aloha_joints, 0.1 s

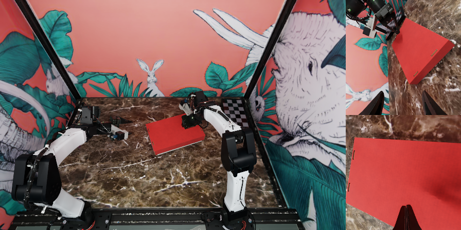R joints 15 113 93 -47 -22 -7, 430 -124 115, 24 45 -86, 49 -82 -29, 0. L joints -3 90 60 -18 56 102, 368 142 179, 33 -85 -42, -60 15 -79, 55. Camera -126 -58 870, 64 -1 -77, -1 -100 0
[-0.056, 1.575, 1.054, -0.306, 0.970, 1.783, 0.57, 0.268, 1.968, 1.624, -0.822, -0.386, -0.126, 0.00]

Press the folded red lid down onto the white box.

[-0.052, 1.576, 1.053, -0.349, 0.961, 1.761, 0.59, 0.398, 1.986, 1.718, -0.861, -0.073, 0.047, 0.00]
